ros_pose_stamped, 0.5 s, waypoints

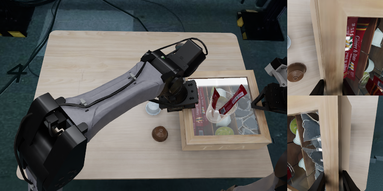R 280 -358 147, 21 33 -92, 0 -94 -34, 30. L 285 -146 133, 5 -44 -90, -3 -90 44, 30. Camera 2 1 727, 47 -4 -88, -2 -100 3
right_pose: {position: {x: 0.2803, y: -0.3582, z: 0.1466}, orientation: {x: -0.980, y: 0.019, z: -0.103, w: 0.171}}
right_gripper: {position: 0.0298}
left_pose: {position: {x: 0.2851, y: -0.1456, z: 0.1331}, orientation: {x: 0.974, y: -0.009, z: 0.028, w: 0.225}}
left_gripper: {position: 0.0303}

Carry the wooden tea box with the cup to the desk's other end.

right_pose: {position: {x: 0.2733, y: -0.3593, z: 0.0873}, orientation: {x: -0.973, y: 0.037, z: -0.061, w: 0.218}}
right_gripper: {position: 0.0194}
left_pose: {position: {x: 0.2838, y: -0.1511, z: 0.0852}, orientation: {x: 0.977, y: -0.009, z: 0.045, w: 0.210}}
left_gripper: {position: 0.0192}
